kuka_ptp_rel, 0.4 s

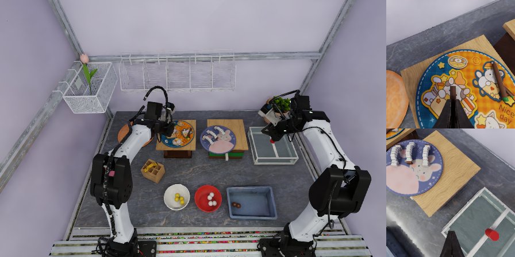R joints -6 98 93 -57 -29 -43, 418 -265 225, 45 44 -78, 70 -72 0, 0. L joints -12 109 90 -28 11 11, 499 161 171, 60 -32 -73, -47 -88 1, 7. Camera -113 52 887, 64 0 -77, -2 -100 -1

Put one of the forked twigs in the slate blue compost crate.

L: PTP_REL {A1 -5.41, A2 -5.01, A3 -6.37, A4 1.77, A5 -1.36, A6 -1.89}
L: GRIP(0.0)
